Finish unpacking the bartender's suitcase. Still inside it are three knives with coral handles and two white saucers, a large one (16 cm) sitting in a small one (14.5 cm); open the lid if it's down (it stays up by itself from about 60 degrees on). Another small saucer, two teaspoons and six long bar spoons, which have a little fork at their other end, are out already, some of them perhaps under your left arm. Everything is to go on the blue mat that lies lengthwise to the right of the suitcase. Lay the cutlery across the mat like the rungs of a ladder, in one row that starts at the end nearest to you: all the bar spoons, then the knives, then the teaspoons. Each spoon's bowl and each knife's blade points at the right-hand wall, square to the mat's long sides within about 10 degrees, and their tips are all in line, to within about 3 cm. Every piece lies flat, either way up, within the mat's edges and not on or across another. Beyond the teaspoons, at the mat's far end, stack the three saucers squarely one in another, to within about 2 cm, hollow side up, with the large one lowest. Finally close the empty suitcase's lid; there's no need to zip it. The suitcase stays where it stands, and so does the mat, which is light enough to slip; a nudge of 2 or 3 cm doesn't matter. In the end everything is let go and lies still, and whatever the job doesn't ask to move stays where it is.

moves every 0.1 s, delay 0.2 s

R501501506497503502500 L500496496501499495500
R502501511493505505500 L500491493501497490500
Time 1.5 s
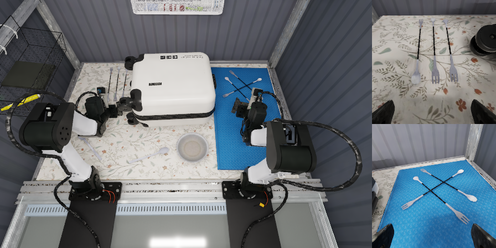C559 R573682392510530595599508487093 L409695396493550586600506504093

R503500519490508507500 L500484488502496484500
R503498525489510509500 L500476485504495479500
R504503525486512510491 L500473482504494475500
R505509523483513511491 L502476479503494473500
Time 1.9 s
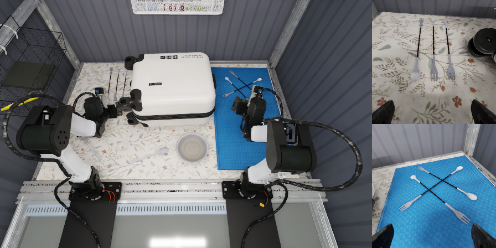C559 R574682396513536593598510482093 L409693394495550586600498507093

R505512522482515512481 L504477477502494472500
R505511521482515512486 L505478476501495471500
R505512520481515512478 L507478475501495470500
R505511519481516512485 L508478475500495469500
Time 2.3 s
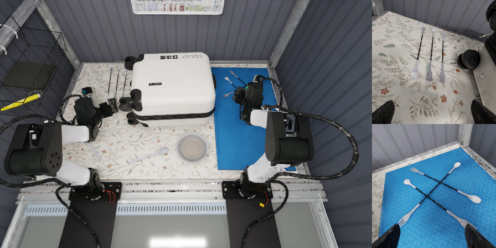C559 R575682406519549585594517469075 L408683388501545589596474512093

R505511518482516511478 L511480474499496469500
R503512517482516511485 L513481474499496469500
R503513515481516511478 L516484474498497470500
R503513514481516511485 L518486474497497470500
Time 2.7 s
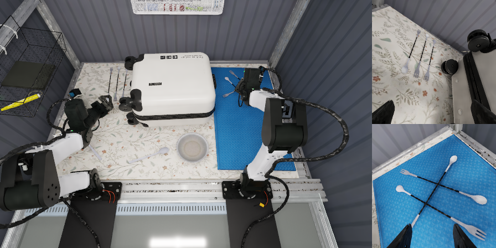C559 R577683415524564573586521453046 L409673381508539592584448515093

R503512512481517511489 L521487475496498471500
R503512510481517511500 L523489476496499471500
R503513507481517510500 L527492477495501472500
R503514505481517510500 L528494478494502472500
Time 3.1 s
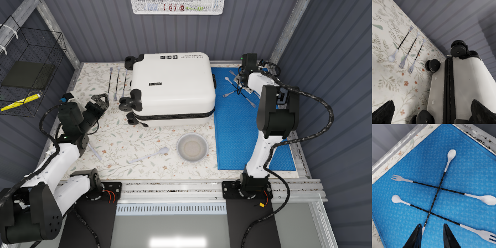C559 R578685424526576559576522438026 L413665374514533593566427516093

R504515501481516509500 L530497479494503473500
R504515499481516509500 L531499481494503474500
R502516495483514508500 L531503484493504476500
R502515491485511507500 L527506487494503479500
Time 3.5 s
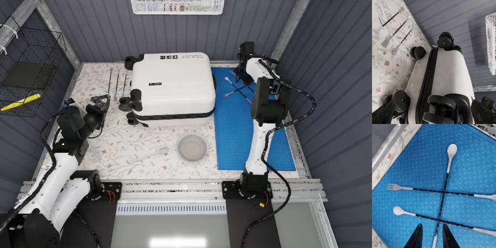C559 R578687432526585545564520426025 L422660367525529592545412515093

R503514487487509506500 L521508490494501483500
R503512487490506504500 L516506492495500486500
R503510489493504503500 L512502495497500489500
R502509491495503502500 L509502497498499491500
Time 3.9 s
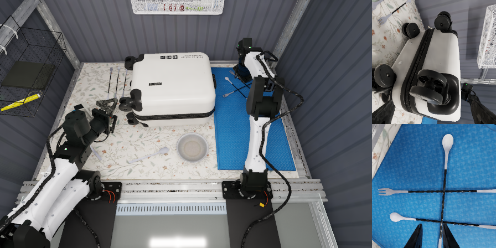C559 R578691433525591534555515418025 L432661363537528589528406518093

R502508493496502502500 L508503497499500493500
R502509494496502502500 L508500498500500493500
R503510494496501501500 L507497499501500494500
R503511494496501501500 L507495499502500494500
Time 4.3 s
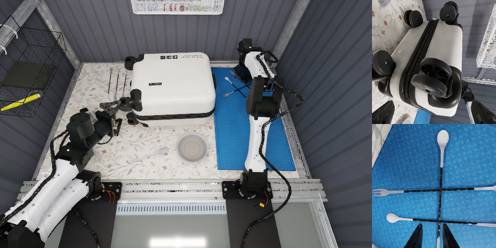C559 R579691432525592532554514417025 L435664361540529587521405523093

R503511494496501501500 L506495500503500495500
R502510494496501501500 L503495500503499496500
R502510494496501501500 L501494501503499497500
R502510494496501501500 L500492502504499498500
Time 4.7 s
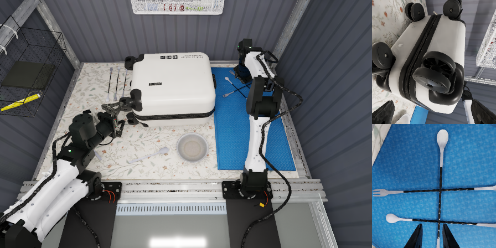C559 R579692432525592531553514417025 L438665361543529586517404524093

R502510494496501501500 L500493502504499499500
R502510494496501501500 L500493502504500499500
R502509495496501501500 L500495501503500499500
R502506495497501501500 L500496501
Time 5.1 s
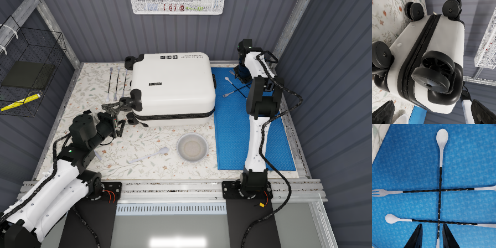C559 R579692432525592531553514416025 L438664361542528586515404523093

R501502496 L500497500
R500498499
R499497500
R499497500
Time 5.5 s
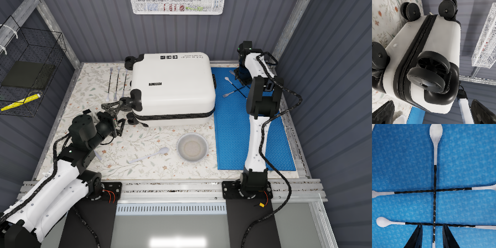C559 R579695431524593527552511415025 L438663361543525587515403521093

R499496501
R499496501
R500496501
R500496502
R500497502
R500496502
R501509504 L500502504
R503522506500501500500 L500503508499499501500
R504528507 L500502513
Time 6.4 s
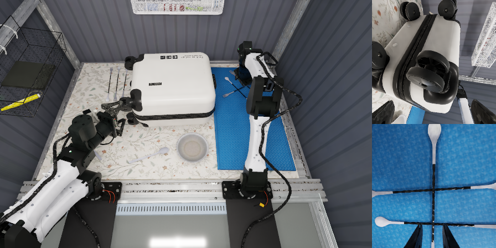C559 R579695431524593527552511415025 L438663361543525587514403521093

R505534506 L500500517
R505531504 L501495520
R504525503 L501490522504500499500
R503517502 L502487523506500499500
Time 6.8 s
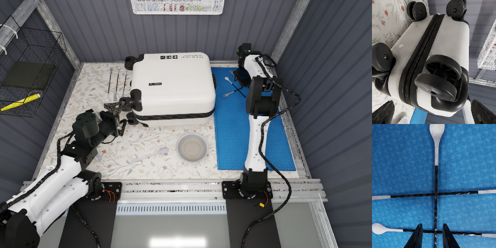C559 R580700432524593527552511415025 L438667364542530585516405526093

R502514501 L502486523507500499500
R502514500 L503486521508500499500
R502513499 L502489518507500500500
R502513499 L501490514506500500500
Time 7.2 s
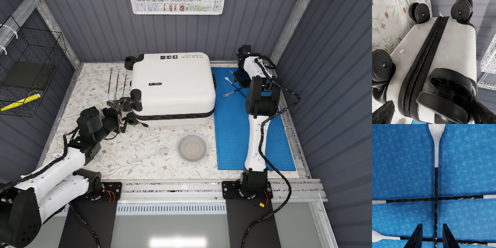C559 R580702433524593528551512415025 L439670369542531585515405527093

R502512499 L501491510504500500500
R501509499499500500475 L500490507504500500500
R500504500500500500475 L500489506504500500500
R500500500501500500491 L500490506504500501500
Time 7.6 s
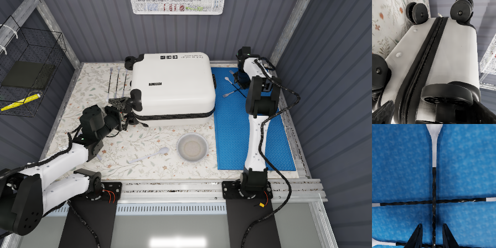C559 R581704433524593527551511415017 L439671372542530586515405526093

L499491506503500501500
L499492505
R499500498 L499491505
R499500498 L500492503503500500460
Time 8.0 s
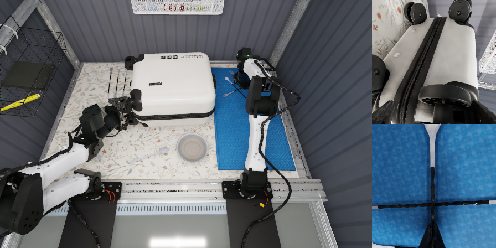C559 R581705433524593528551512415003 L439670372543529586515404525093

R499500498 L500496502502500500460
R499499498 L500499501500500500460
R499500498 L500504499499500501460
R499499498 L500504499499500501460
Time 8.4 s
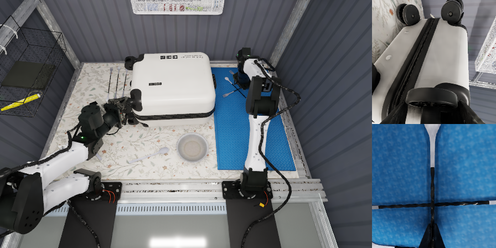C559 R581705433524593528551512415003 L439667373543526587515403521062

R499500498 L500504499499500501460
L500503499
L500503499
R500493498 L500503499
R500486498 L500503499
R500473498 L500500500
R500460498 L500496501
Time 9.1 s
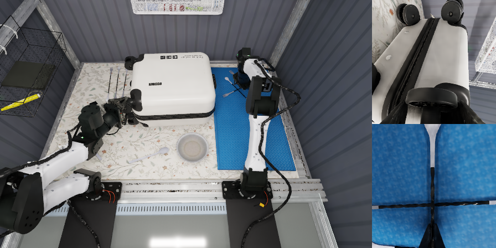C559 R581705433524593528551512415003 L439667373543526587515403521062

R500462502 L500486502
R501469505503500500498 L500476504
R501480503 L500465506
R501482505503500500498 L500454508503500500490
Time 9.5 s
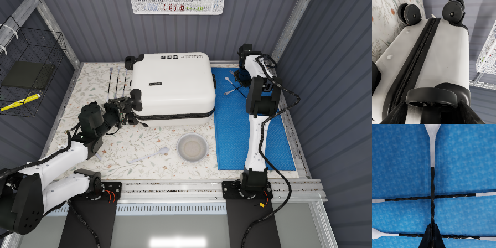C559 R581700431524594525551509415003 L439667373542528586515404524062

R500481509505500499498 L500445510505500500490
R500481511506500499498 L500439511507501500490
R501484509505500499498 L499434515510501500490
R502489506503500499498 L499429518512501499490
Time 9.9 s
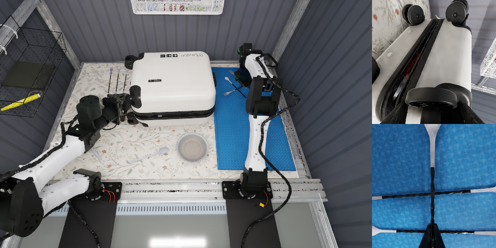C559 R581698431524594523551508414003 L439663375541536583515407533062

R501493503 L499425523513501499490
R501496501 L499422526513501499490
L499422529514501499490
L499425530513501499490
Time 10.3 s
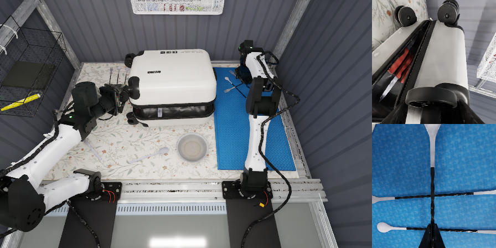C559 R581696433524593526551511415003 L439652379541539582515408536061

L499429531513501499490
L499430532513501499490
L499433533512501499490
L499435533512501499490
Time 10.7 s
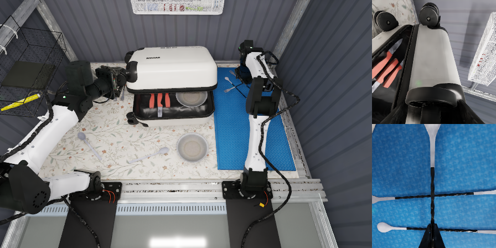C559 R581696433524593526551511415003 L438639388541539582516408536061

L499437534512502499490
L499439535511502498490
L499441536511502498490
L499443536511502498490
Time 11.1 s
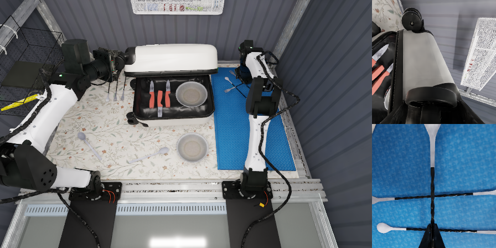C559 R581695433525593526551511415003 L438629399541540582516408536061

L499446534511502498490
R500498501 L499448533511502498490
R500498501 L500451530511502498490
R500497501 L500452529511502498490
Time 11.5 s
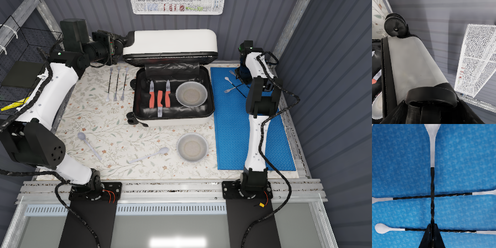C559 R581696432525593526551510415003 L437622412541540582516408537061

R500497501 L500454528511502498490
R500498501 L500454528511502498490
R500498501 L500456527511502498490
L500457526511502498490
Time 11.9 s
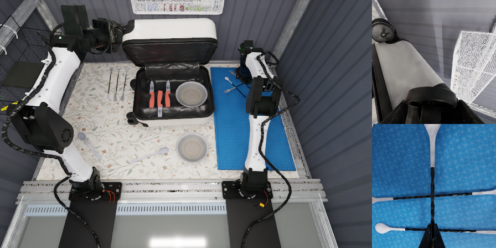C559 R581696432525593526551510415003 L436618422541541582516409538061

L501465520511502498490
L501473515511502498490
L502474507511502498490
L502479505511502498490
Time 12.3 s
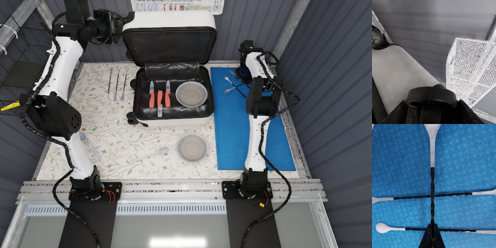C559 R581696432525593526551510415003 L435616431541541582516409538061

L502483505511502498490
L502487505510502498490
L502490501508502498490
L502494498506502498490
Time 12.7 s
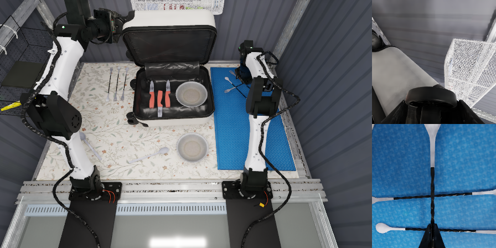C559 R581696432525593526551510415003 L435616433541538583516408535061

L503495495504502498490
L503497495503502498490
L503501494501502498490
L503501494501502498490
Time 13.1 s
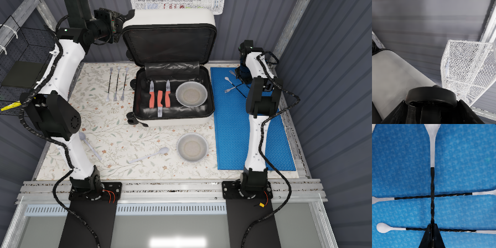C559 R581695433525593526551511415003 L435616434541534585516406530061

L503501494
L503501494499502498490
L503502494499502498490
L503501494498502497490
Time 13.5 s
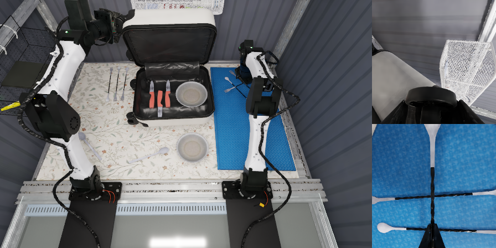C559 R581695433525593527551511415003 L435616434541532586516405528061

L503501494498502497514
L503501494498502498513
L503502494498501498512
L500497495
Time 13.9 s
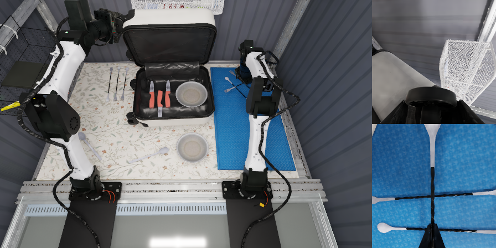C559 R581695433525593527551511415003 L435616434542532585516405528067

L499495496
L499496498
L499497500
L499497501
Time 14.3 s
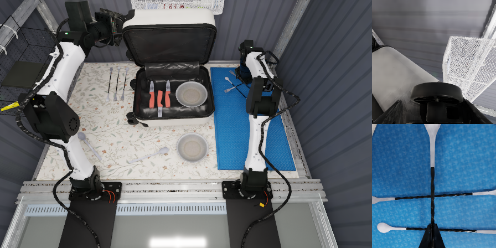C559 R581695433525593527551511415003 L436617433543533584515406529073

L499497501
L498497501
L498497501
L499497500
L499497500
L499497500
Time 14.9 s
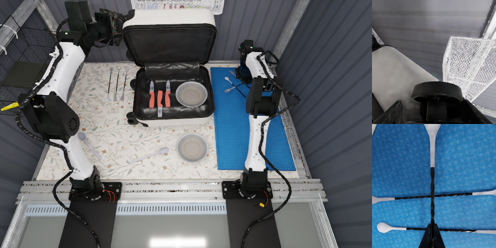C559 R581695433525593526551511415003 L436617433543533584515406529073

L500498501
hold
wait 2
L500499501501501500520
L500499501501501500520
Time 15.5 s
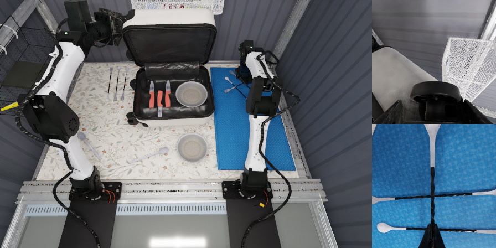C559 R581695433525593526551511415003 L436617433542533585515405529073

L500499501501501500511
hold
hold
hold
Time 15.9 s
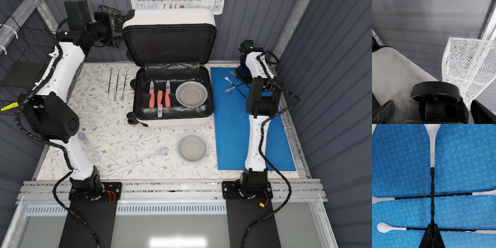C559 R581695433525593526551511415003 L436617433542533585515405529092

L500497496
L499495492
L498491480
L496488469
L494487459
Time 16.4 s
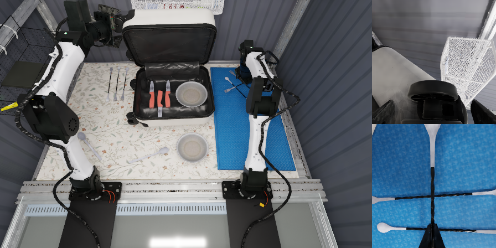C559 R581695433525593526551511415003 L436615432542532585515405528092

L493488456
L493496465497500500500
L495504474495500500500
L496511482494500501500
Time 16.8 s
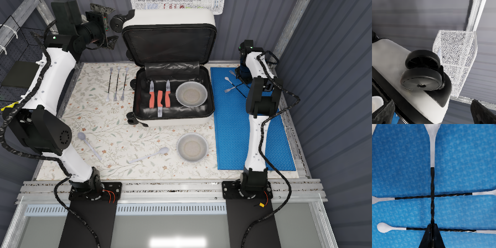C559 R581695433525593526551511415003 L434608420543528586514404524092

L496517486492500501500
L496516486493500501500
R500500490499503500498 L494520485492501505500
R499500481499505500498 L494526484491503509500
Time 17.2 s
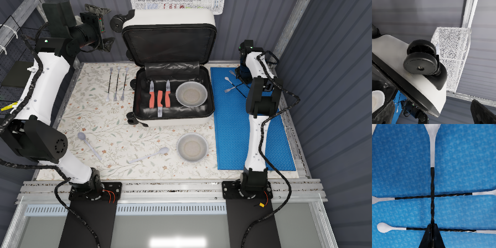C559 R581695433525593526551511415003 L434605414543528586514404524092

R499499468498508500498 L492536485490505515500
R500496463499510500498 L492546486488507519500
R500494462500511500498 L491554488486508521484
R500496461501511499498 L490557490485509522484
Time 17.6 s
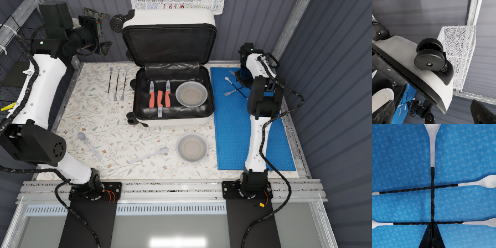C559 R581696425525594521548507413003 L432608410542534584522406527092

R499499471501509499498 L492549493487508517490
R499502470501509499498 L491553498486508517482
R498503468501509499498 L490558502485508518482
R497505467500508499498 L491556503486507516490
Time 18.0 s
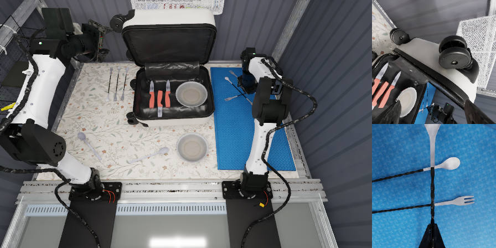C559 R582693413527595518540506409003 L430616408540547579541414530073

R497502465500509498498 L488555504486507517482
R498502464501509498498 L486553504487508518482
R498504464500509498498 L486550504487507517491
R499505461500509499498 L485552505487508518483
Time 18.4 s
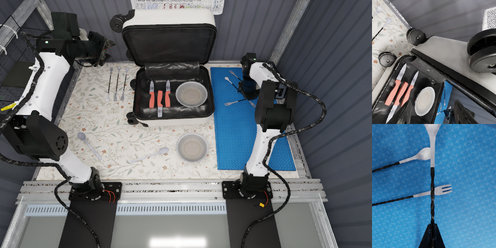C559 R581692402528595516534505406003 L428628409538559571556424534047

R499505461500510498498 L484552504487508518483
R499507463500509498498 L484547503488508517490
R499507461499509498498 L482550504488508517500
R499508459500509498498 L482552504487509518500
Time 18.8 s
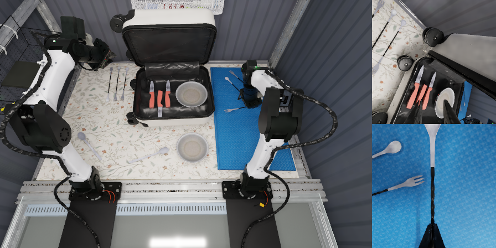C559 R581692389530595513526505404003 L425640412533570563569437534026

R500509461499509498498 L483548503488508516500
R500509460499509498498 L482551503488509517500
R500509459499509498498 L481552502487510517500
R500511460497508498498 L482547501488509516500
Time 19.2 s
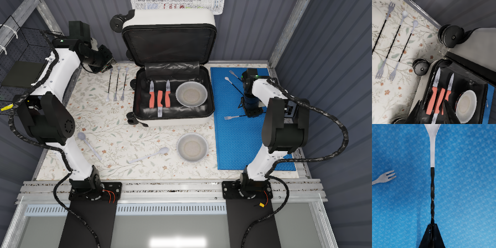C559 R580691378531594512519506402003 L422651415527578556581450532026

R500511460497508498498 L481550501487510516500
R500512459497509498498 L480552500487510517500
R500514460496508498498 L481547500488509515500
R500515462496507498498 L480550499487510516500
